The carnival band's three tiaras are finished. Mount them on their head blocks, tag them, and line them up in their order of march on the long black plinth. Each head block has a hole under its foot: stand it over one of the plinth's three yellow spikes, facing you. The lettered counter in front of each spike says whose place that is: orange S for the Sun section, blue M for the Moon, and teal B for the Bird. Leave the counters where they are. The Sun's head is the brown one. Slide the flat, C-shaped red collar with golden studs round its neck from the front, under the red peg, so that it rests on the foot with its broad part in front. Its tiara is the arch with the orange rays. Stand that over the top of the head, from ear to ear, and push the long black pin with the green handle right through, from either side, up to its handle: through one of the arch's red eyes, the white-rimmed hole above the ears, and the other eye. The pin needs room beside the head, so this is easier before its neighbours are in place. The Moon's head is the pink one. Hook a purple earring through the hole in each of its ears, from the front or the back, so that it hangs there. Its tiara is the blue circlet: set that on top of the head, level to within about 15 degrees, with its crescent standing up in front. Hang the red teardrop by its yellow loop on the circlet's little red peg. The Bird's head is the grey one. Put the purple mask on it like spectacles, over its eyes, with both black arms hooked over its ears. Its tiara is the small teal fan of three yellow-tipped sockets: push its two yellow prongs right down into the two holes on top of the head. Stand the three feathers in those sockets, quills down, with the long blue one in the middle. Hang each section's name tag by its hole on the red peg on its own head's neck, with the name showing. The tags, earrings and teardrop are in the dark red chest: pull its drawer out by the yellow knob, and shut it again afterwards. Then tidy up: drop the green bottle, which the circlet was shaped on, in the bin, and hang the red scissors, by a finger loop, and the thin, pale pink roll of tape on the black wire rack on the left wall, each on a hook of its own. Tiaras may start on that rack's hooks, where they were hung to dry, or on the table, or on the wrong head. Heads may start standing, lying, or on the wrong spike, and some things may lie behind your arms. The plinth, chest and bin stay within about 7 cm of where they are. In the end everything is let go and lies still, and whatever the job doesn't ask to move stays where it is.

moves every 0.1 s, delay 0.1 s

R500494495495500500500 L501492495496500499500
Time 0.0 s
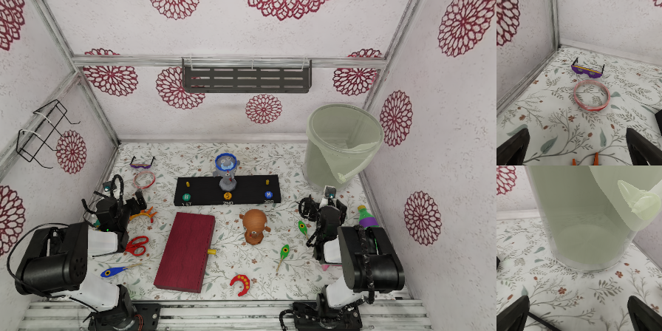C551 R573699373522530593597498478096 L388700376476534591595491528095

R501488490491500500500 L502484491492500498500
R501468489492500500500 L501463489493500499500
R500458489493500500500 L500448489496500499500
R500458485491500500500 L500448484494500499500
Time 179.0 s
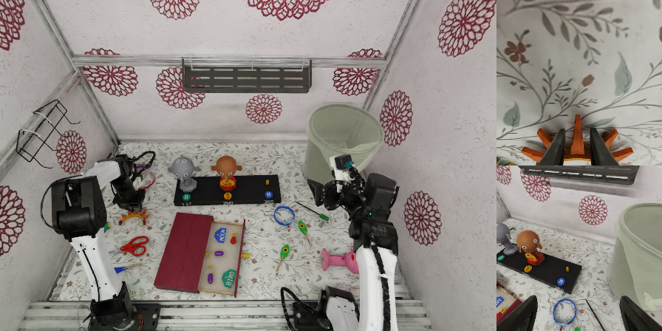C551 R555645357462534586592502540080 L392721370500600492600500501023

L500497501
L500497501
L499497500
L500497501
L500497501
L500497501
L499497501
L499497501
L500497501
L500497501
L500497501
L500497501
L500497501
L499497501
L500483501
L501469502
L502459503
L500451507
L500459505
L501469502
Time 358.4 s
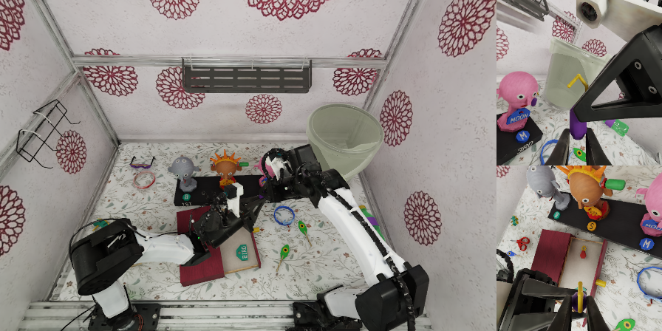C551 R513661355442574534579543543015 L512668351575494566559461429016

L501499500501500500513
hold
hold
hold
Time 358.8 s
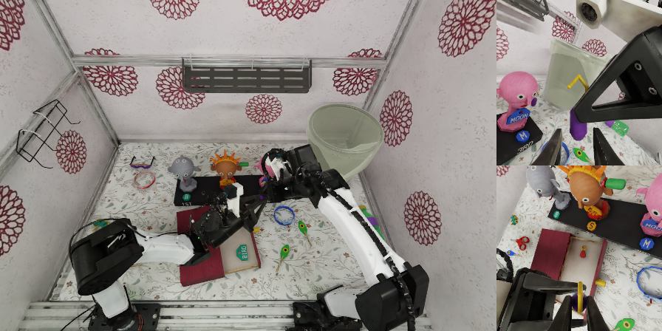C551 R513661355442574534579542544015 L512668351575494566559461429029

hold
hold
hold
hold
L495499495
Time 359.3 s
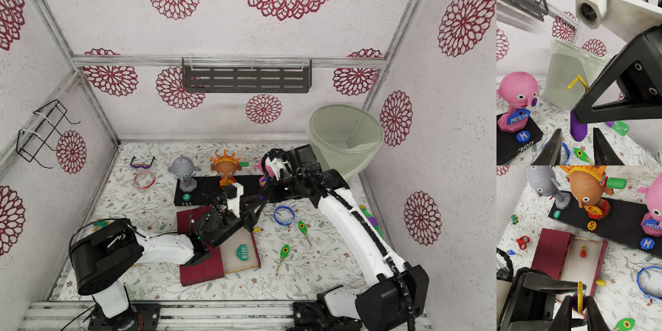C551 R513661354441574534579543544015 L512667351575494565559462429029

L489500489
R501498503501502500490 L478503485500500501500
R502497505502503500490 L469503483499499503500
R502499511505507499490 L461494488501499504500
R502500516509511498490 L456491494501498506500
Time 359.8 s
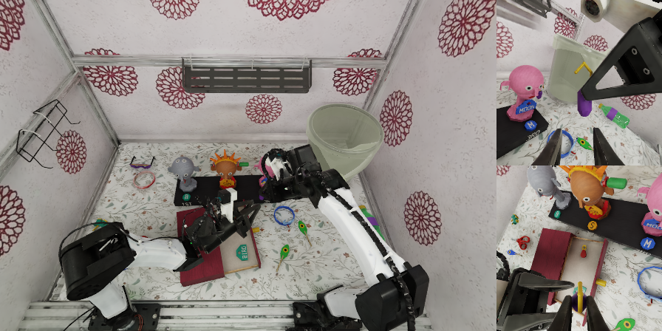C551 R513661355442574534579543544015 L505668346575495566560463429029

R502501520512513498490 L457497498500498508500
R501499522515515497490 L457505501499497511500
R502497525517517498490 L459513501498498513500
R502496526518518498490 L458516502497498515500
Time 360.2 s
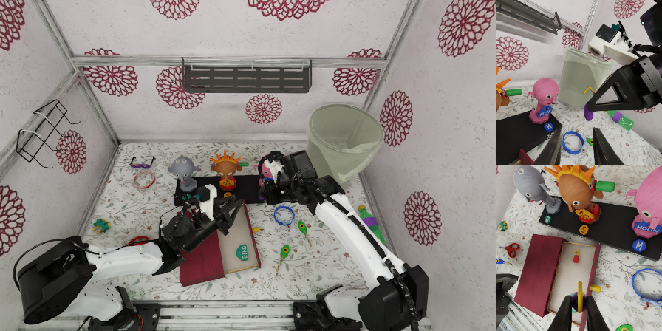C551 R513665357448573544585536539015 L490662347572495570565468431029

R502496527518518498490 L458516504496497515500
R502495529519518498490 L458515504496497515500
R501494528519518499490 L460518505495497515500
R502495528519519499490 L460520506494497516500
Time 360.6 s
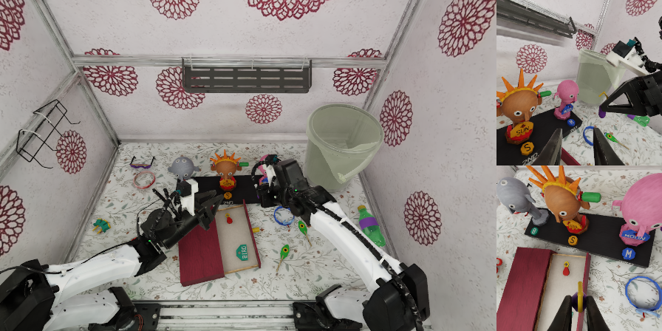C551 R512670361458570557590528533015 L475659350567500575572475435029

R501494528519519499490 L460519506493497516500
R502494528519519500490 L461518506493497515500
R501496528519519500490 L462511505493497514500
R502499528518519500490 L463505505493498513500
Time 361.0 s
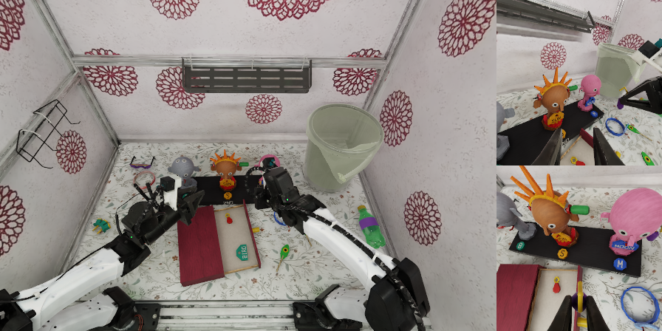C551 R511673365468564570595521525015 L461661354560510580580483442029

R501499527518519500490 L464499505494498512500
R501497527518519500490 L463497502493498511500
R501497526519520500490 L463499499492498511500
R502496525519520500490 L464499498492498510500
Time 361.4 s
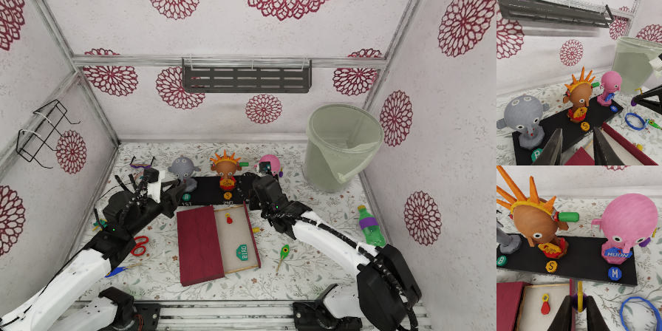C551 R509678370479557579598514516015 L447657358552517584585490449029

R503497524519520500490 L464498495492498509500
R503497523519520501490 L464498492491499508500
R503496522519519501490 L465497490491499507500
R504497521519519501490 L466496488491499506500
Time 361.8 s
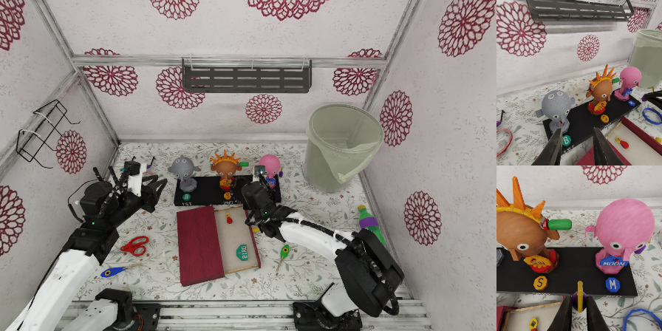C551 R508683374491548587600508506015 L432652359544524587590495456029

R504497520519520501490 L467496486491500506500
R504496518519519501490 L469498486491500505500
R504499519520521500490 L471498488492500503500
R505499522522522500490 L473499490493499502500
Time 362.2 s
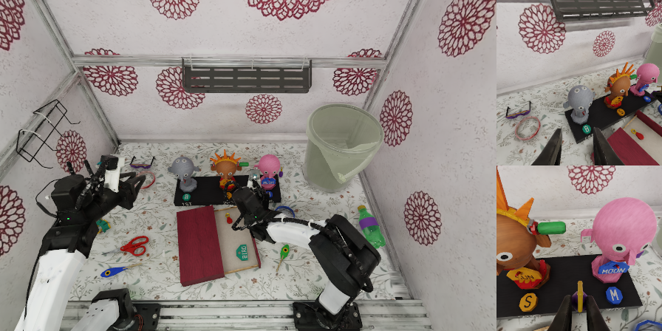C551 R507688379504538592600503494015 L418647357536529589593500462029

R505500525523524499490 L485504492494501500500
R504495527524524499490 L497507493495503499500
R504484520521519501490 L506507494495504498500
R507481516519517502490 L506506495496503498500
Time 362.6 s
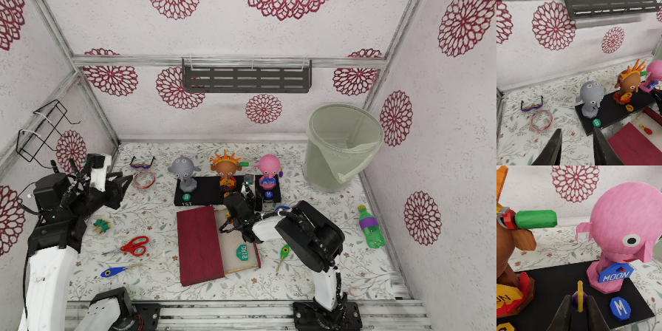C551 R506696386521524595598498479015 L413647356534532589593501464029

R509483514517515502490 L505505496496502498500
R508489515515515501490 L504504497497502498500
R509495513512514500490 L504503497498502498500
R509493507509511501490 L503501498
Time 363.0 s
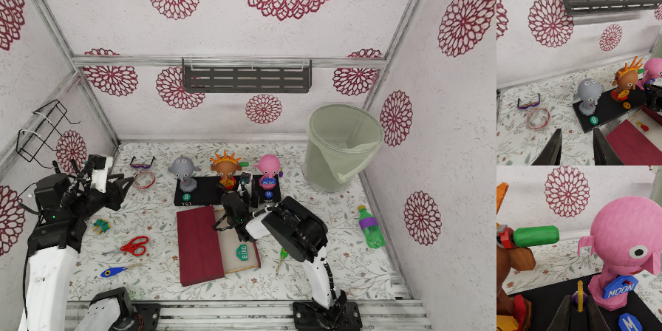C551 R505695390528514595596499472015 L414648355535534587593499463029

R510491506508510502490
R510493506507509502490
R510498508506509502490
R510502507505509501490
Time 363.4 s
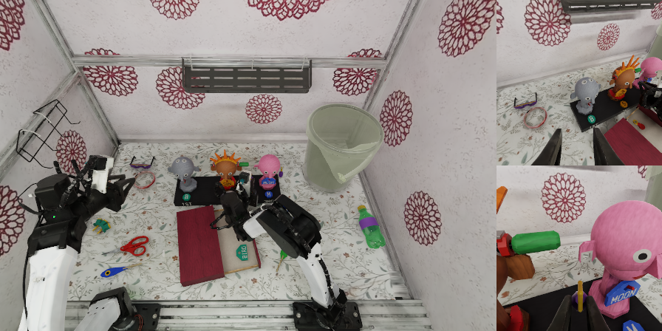C551 R505695392531510594595499468015 L414648355536534587593498462029

R510502507505509501490
R509499505505508502490
R509497503504507502490
R509496501504506502490
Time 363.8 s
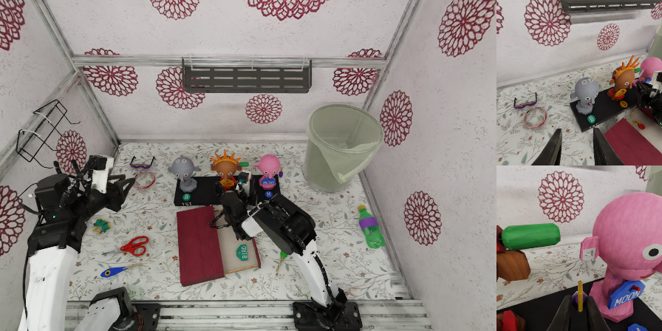C551 R506696394534508594594499466015 L414648355536534587593498462029

R509496501504506502490
R509496501503506502490
R509498501503506502490
R507499501502505502490
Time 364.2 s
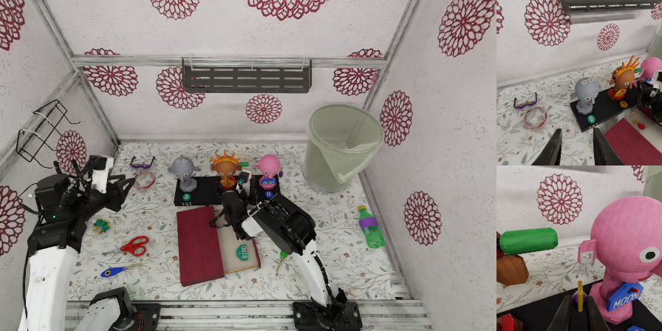C551 R507696394536507593593499464015 L414648355536534587593498462029

R504499500502504502490
R502499500
hold
hold
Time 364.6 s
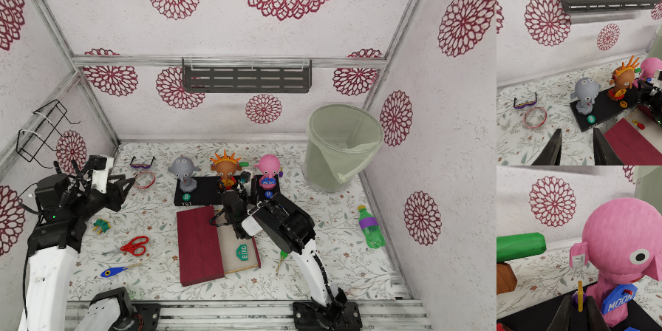C551 R508695394539506592592501461015 L414648355536534587593497462029

hold
hold
R499500502498499497490
R500500504497498494490
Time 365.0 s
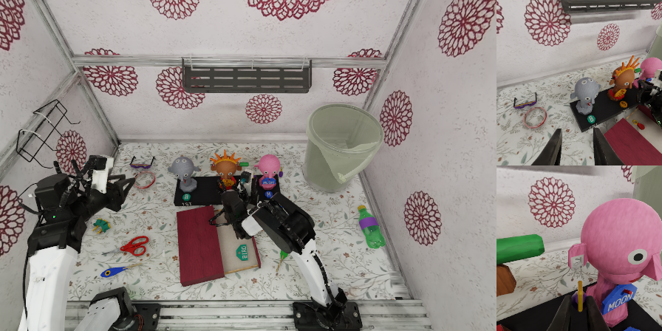C551 R508695394539506592592502461015 L414648355536534587593497462029

R501500506496498493490
R502501508496498493490
R500501509497497496490
R499502510497497499490
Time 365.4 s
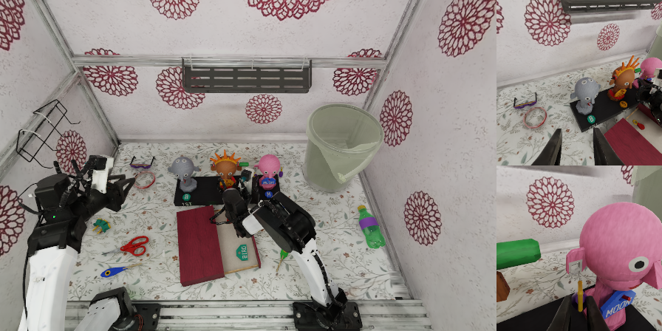C551 R510694396540505591592499460015 L414648355536534587593497462029

R499502509497497501490
R499502509498497501490
R498503506498497501490
R497502504498497500490
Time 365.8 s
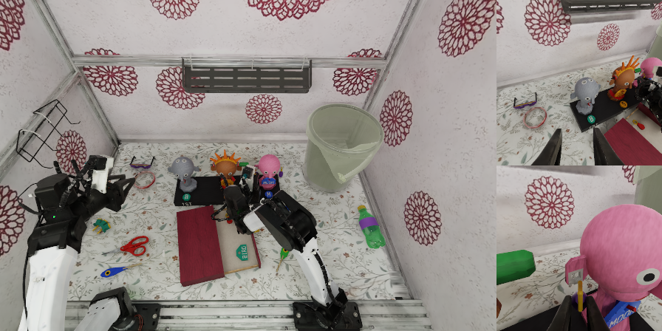C551 R510694398540506592592501460015 L414648355536534587593498462029

R496503502498497499490
R496502502498497499490
R497502502498497499490
R497502502498498499490
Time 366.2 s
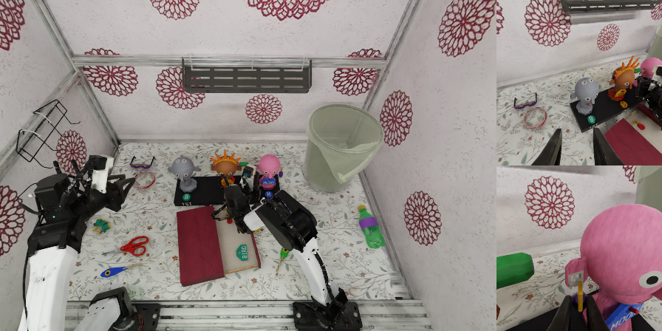C551 R510694398539507592592501461015 L414648355536534587593498462029

R498502501
hold
hold
hold
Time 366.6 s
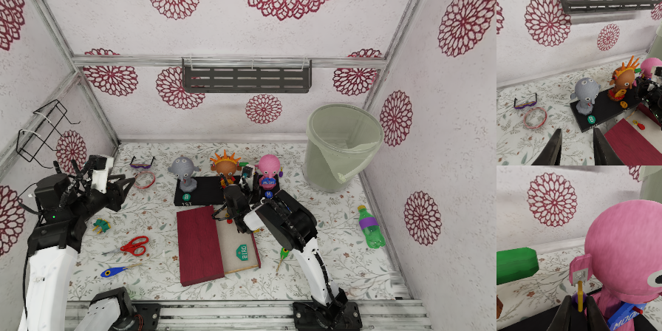C551 R509695399538508592593499462015 L414648355536534587593498462029

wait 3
R501498501500500498490
R502498502499500497490
R502498501499500497490
R501498501
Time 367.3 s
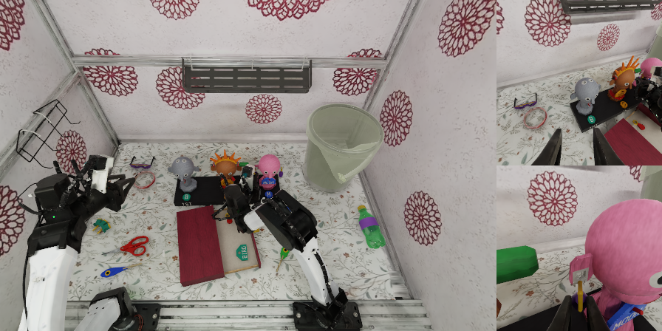C551 R510695399538508592592498462015 L414648355536534587593498462029

R499498500
R499498500
R499498500
R499497500
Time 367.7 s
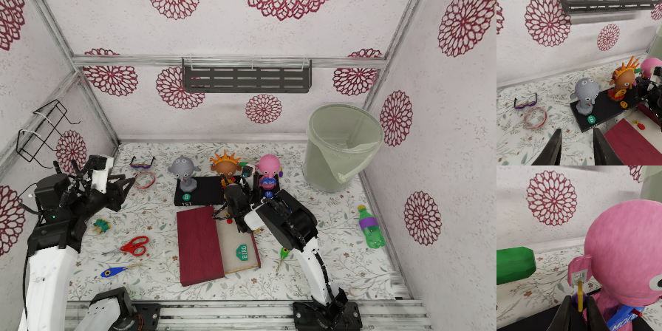C551 R510695399538508592592497462015 L414648355536534587593498462029

R499498500
R499498500
R499498500
R499498500
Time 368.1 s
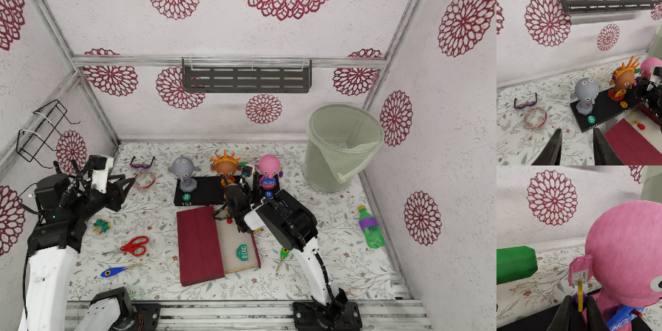C551 R510695399538508592592496462015 L414648355536534587593498462029

R499498500
hold
hold
hold
R500499500500500499490
R501499500499500497490
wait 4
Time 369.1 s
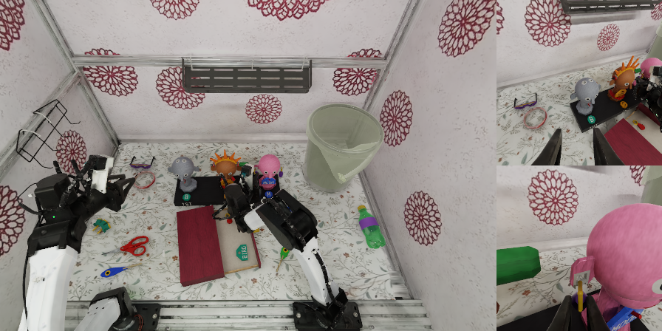C551 R510695399538508592592493462015 L414648355536534587593498462029

hold
R500500502501501506490
R500502504503501511490
R501501506502501510490
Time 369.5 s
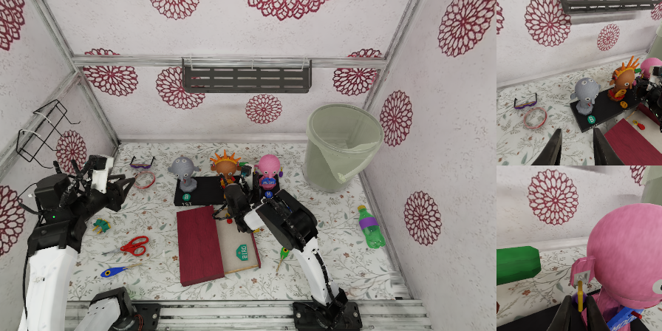C551 R510695400538508592592496462015 L414648355536534587593498462029

R502501506501501507490
R504502507499501503490
R505502507498500500490
R504502505
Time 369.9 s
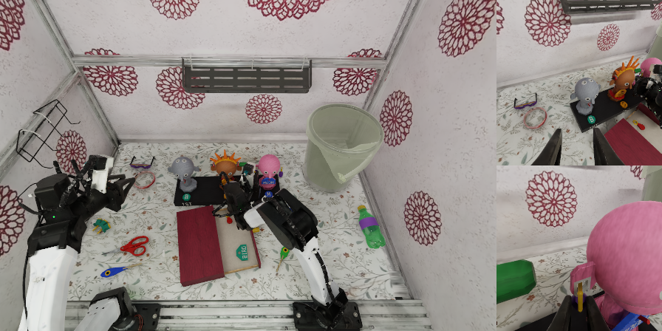C551 R510695401538510592592501462015 L414648355536534587593498462029

R503503503
R501502501
hold
hold
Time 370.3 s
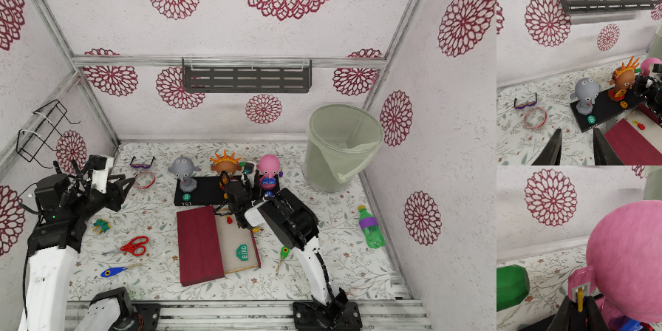C551 R511695402538510592592500462015 L414648355536534587593498462029

R501501500499501500515
R501501500499501500515
R501500501500501501512
hold
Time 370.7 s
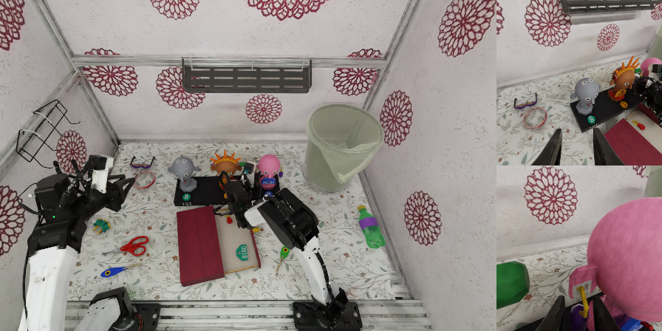C551 R511696402538511592592499462028 L414648355536534587593498462029

hold
hold
hold
hold
